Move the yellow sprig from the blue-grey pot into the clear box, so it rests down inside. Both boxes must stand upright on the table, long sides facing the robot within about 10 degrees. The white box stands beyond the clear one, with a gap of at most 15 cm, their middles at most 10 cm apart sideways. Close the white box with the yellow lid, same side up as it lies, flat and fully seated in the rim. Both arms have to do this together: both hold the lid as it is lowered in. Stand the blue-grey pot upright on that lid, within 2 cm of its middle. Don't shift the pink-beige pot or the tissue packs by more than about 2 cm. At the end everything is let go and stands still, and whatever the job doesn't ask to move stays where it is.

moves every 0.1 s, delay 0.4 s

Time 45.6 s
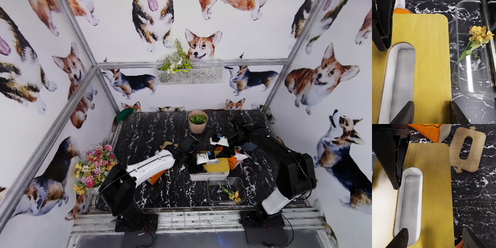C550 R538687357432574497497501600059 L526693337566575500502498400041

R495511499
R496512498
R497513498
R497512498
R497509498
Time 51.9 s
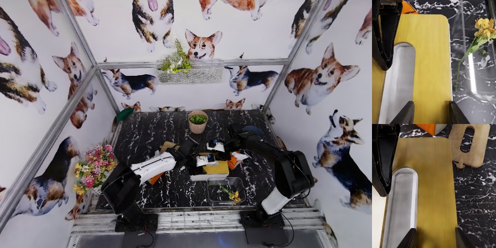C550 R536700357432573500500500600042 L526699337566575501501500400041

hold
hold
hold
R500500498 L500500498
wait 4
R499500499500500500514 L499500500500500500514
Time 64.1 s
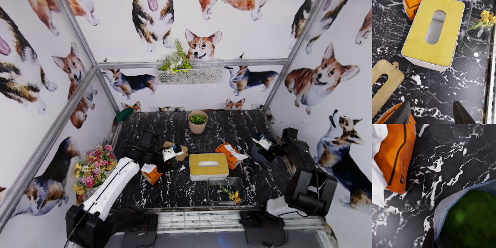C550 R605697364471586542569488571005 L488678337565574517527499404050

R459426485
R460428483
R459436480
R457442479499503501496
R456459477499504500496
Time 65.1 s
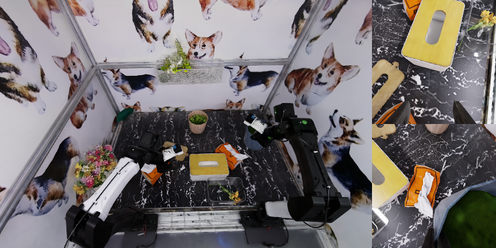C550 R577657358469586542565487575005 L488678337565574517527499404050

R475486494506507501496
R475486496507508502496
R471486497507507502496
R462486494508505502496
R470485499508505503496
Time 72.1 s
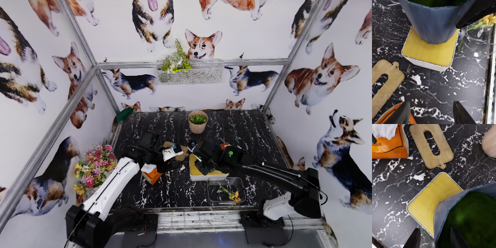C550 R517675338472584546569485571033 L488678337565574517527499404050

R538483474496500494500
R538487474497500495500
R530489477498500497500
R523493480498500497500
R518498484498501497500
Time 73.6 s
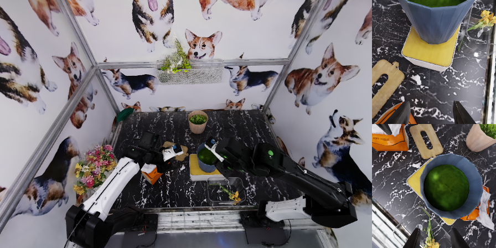C550 R534654328470583547569485571033 L488678337565574517527499404050

R502503496
R502503496
R502503497
R501502498
hold
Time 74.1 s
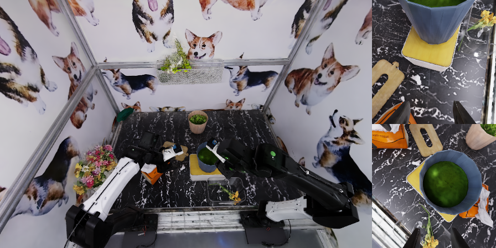C550 R535654327471584547569485571033 L488678337565574517527499404050

hold
hold
hold
hold
hold
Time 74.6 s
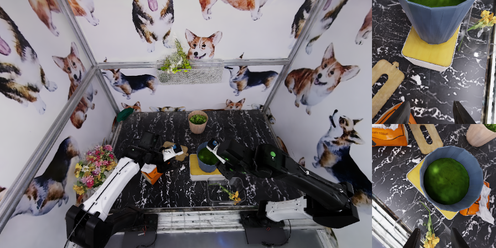C550 R535654326472584546569485571033 L488678337565574517527499404050

hold
hold
hold
hold
hold
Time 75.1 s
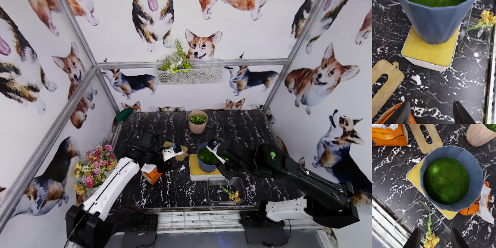C550 R535654326472584546569485571033 L488678337565574517527499404050

hold
hold
hold
hold
hold
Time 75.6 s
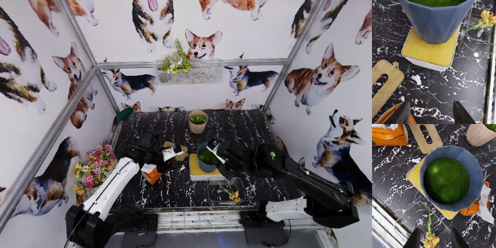C550 R535654326472584546569485571033 L488678337565574517527499404050

done
